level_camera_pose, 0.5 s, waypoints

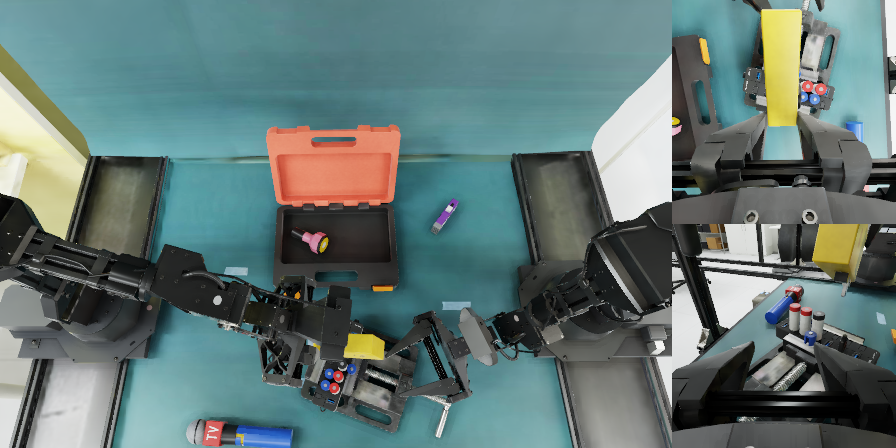R 94 767 74, -94 11 -33, -33 1 94, 59. L -41 680 113, 41 91 -4, -12 1 -99, 29. Camera 873, -2 91 42, 100 2 0
R524692269406511467467501594059 L490670278541591496488501401029

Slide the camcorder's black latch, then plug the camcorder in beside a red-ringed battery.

R524692269406511467467501594060 L491671259508600499467502406000
